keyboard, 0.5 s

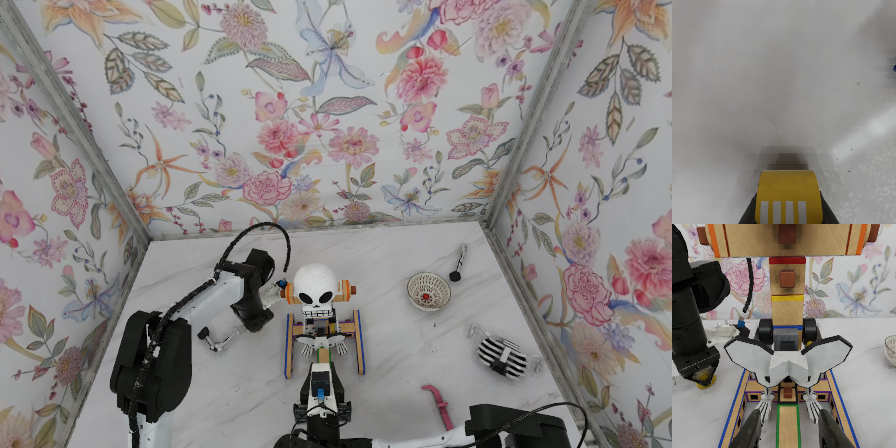R -43 689 273, -4 9 100, 100 2 4, 35. L -232 839 455, -8 99 11, 71 13 -70, 29. Camera 866, -2 72 70, 100 2 0

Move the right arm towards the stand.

L> a4 f2 s7 k2 j1 x29
